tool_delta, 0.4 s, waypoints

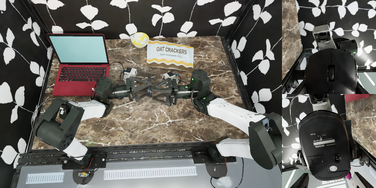R 61 641 332, -100 9 -2, 9 97 -21, 65. L 32 646 361, 99 -7 11, -8 -100 2, 61. Camera 858, 0 89 46, 100 0 0

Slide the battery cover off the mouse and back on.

R500500503500499500494 L500500500500500500490
